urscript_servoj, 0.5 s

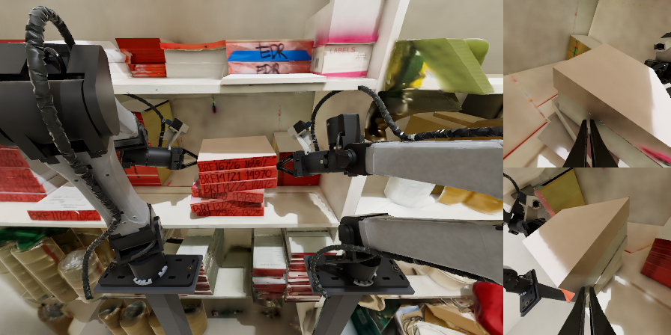R joints 9 43 20 -9 -44 0, 221 -78 167, 50 78 -38, 69 -63 -37, 7. L joints 23 74 38 -33 69 47, 270 175 162, 48 -81 -33, -74 -58 34, 6. Camera -249 2 430, 87 0 -49, 1 -100 0
servoj([0.1484, 0.7441, 0.3502, -0.1588, -0.7637, 0.0078]) # right
rq_move(235) # right
servoj([0.4057, 1.2894, 0.6546, -0.5709, 1.2080, 0.8189]) # left
rq_move(238) # left

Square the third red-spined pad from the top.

servoj([0.1209, 0.7582, 0.2672, -0.1128, -0.7435, 0.0563]) # right
rq_move(232) # right
servoj([0.4045, 1.4356, 0.6170, -0.3138, 1.1862, 0.6103]) # left
rq_move(235) # left
